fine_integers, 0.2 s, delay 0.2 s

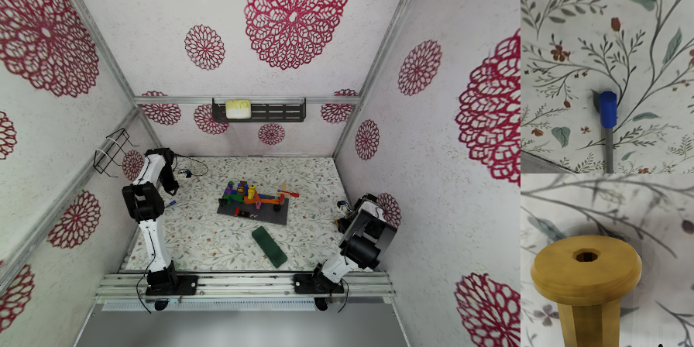R 227 -480 38, 8 1 -100, 22 -98 1, 50. L 418 406 99, -12 16 -98, -80 -61 0, 41. Camera -118 -61 887, 64 -1 -77, -1 -100 0
22664,-47986,3827,31189,3509,1273,5006,41807,40603,9923,-27200,13464,2770,4134

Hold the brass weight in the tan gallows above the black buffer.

23047,-47331,2005,31352,3649,1551,4970,41784,40602,9925,-27208,13455,2783,4126
